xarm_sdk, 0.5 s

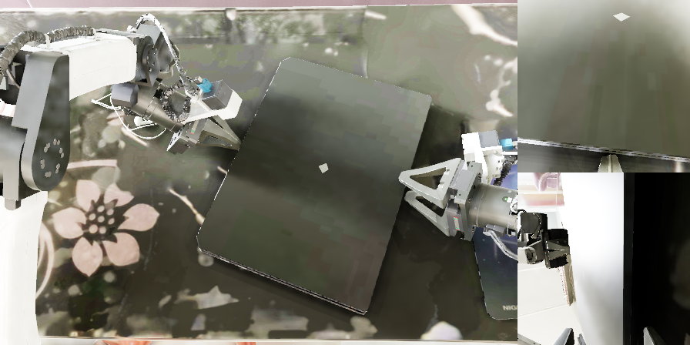R 292 -207 45, 45 81 -39, -17 -35 -92, 47. L 385 49 13, -23 -83 -50, -96 26 1, 0. Camera -13 -15 691, 45 3 -89, 1 -100 -3
right.set_servo_cartesian([291.5, -207.3, 45.1, -112.7, -1.0, -28.7])
right.set_gripper_position(427)
left.set_servo_cartesian([385.4, 48.8, 12.6, 178.6, -59.9, -104.1])
left.set_gripper_position(0)

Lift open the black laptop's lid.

right.set_servo_cartesian([293.7, -203.3, 59.1, -109.5, -1.5, -27.0])
left.set_servo_cartesian([385.4, 48.8, 12.6, 178.6, -59.9, -104.0])
